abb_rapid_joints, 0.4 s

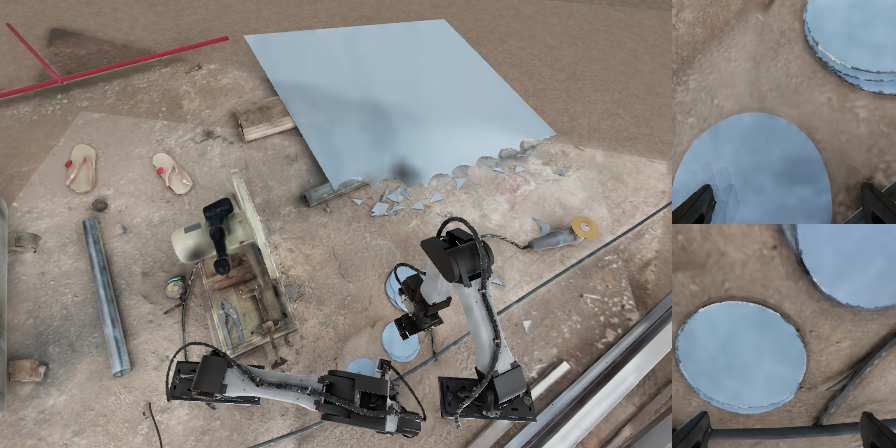R joints 25 148 45 12 0 0, 222 -207 74, -1 -1 -100, 42 -91 0, 93. L joints -96 178 104 -24 -41 -90, 72 -82 20, 67 3 -74, -11 -98 -14, 92. Camera -111 44 1224, 52 1 -85, 5 -100 2
T_ROB_R: MoveAbsJ [24.8,147.8,45.2,11.8,0.1,0.0], vmax, fine, tool0;
T_ROB_R: g_MoveTo 92.8;
T_ROB_L: MoveAbsJ [-96.0,178.1,104.4,-24.2,-41.3,-89.5], vmax, fine, tool0;
T_ROB_L: g_MoveTo 92.1;

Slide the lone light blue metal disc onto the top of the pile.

T_ROB_R: g_MoveTo 93.2;
T_ROB_L: MoveAbsJ [-96.0,176.9,96.9,-19.9,-38.0,-87.8], vmax, fine, tool0;
T_ROB_L: g_MoveTo 93.2;
